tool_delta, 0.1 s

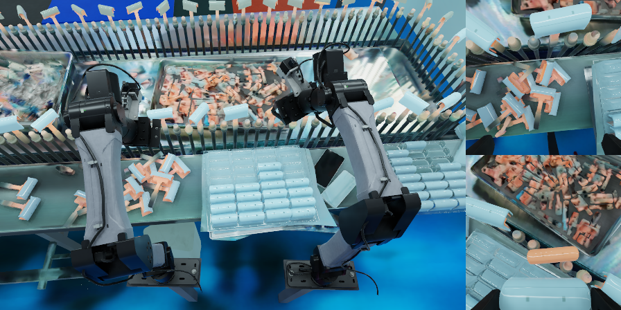R 149 594 535, -39 74 55, 82 1 58, 77. L -239 592 424, 2 89 46, 100 -2 -2, 92. Camera 907, 0 85 53, 100 0 0

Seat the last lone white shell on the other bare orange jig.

R511501496505504495494 L500500500
